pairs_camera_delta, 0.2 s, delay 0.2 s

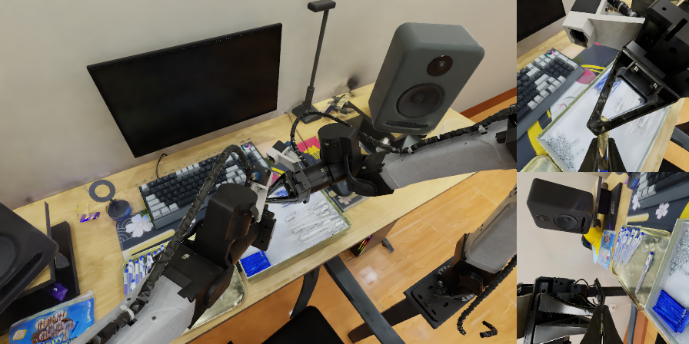R 17 57 560, -92 38 -2, 14 40 91, 3. L 7 76 541, 36 -24 90, 90 32 -28, 11. Camera 644, 0 -64 -77

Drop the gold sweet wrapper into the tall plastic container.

R: position x=+1 y=+2 z=+1 rotation rx=-0.2 ry=+0.4 rz=-0.1 grip=-2 | L: position x=-2 y=+1 z=+2 rotation rx=-0.2 ry=-0.6 rz=-0.1 grip=+21
